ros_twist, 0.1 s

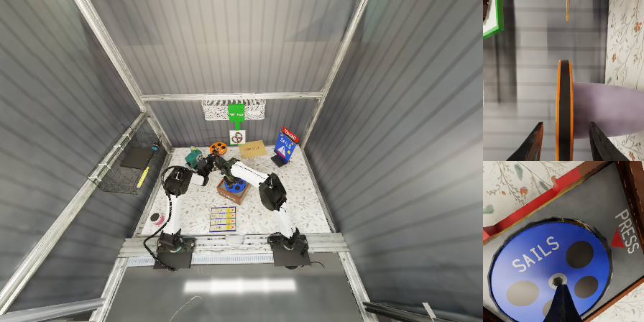R 339 -14 112, 27 -7 -96, 47 -86 20, 0. L 572 124 111, 93 -37 0, 0 0 -100, 46. Camera -135 -67 901, 63 1 -78, -2 -100 -2

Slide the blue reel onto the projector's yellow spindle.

right_twist: {linear: {x: 0.037, y: -0.044, z: -0.001}, angular: {x: 0.09, y: 0.23, z: 0.69}}
right_gripper: {position: 0.000}
left_twist: {linear: {x: -0.091, y: 0.036, z: -0.036}, angular: {x: 0.07, y: 0.17, z: 0.00}}
left_gripper: {position: 0.046}
